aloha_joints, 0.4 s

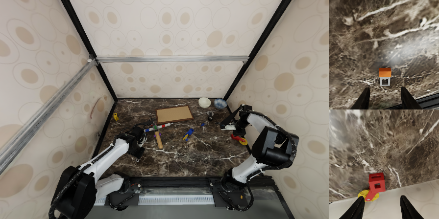R joints -22 101 72 -52 8 -103, 316 -455 84, 10 -17 -98, 98 -18 13, 50. L joints -21 71 39 -56 0 5, 171 237 61, 4 -3 -100, -44 -90 1, 46. Camera -55 64 799, 63 -1 -77, -1 -100 0
[-0.372, 1.232, 0.677, -0.975, 0.007, 0.081, 0.48, -0.388, 1.758, 1.252, -0.902, 0.133, -1.795, 0.53]

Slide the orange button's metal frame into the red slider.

[-0.372, 1.232, 0.677, -0.975, 0.007, 0.081, 0.49, -0.397, 1.806, 1.320, -0.995, 0.216, -1.905, 0.53]
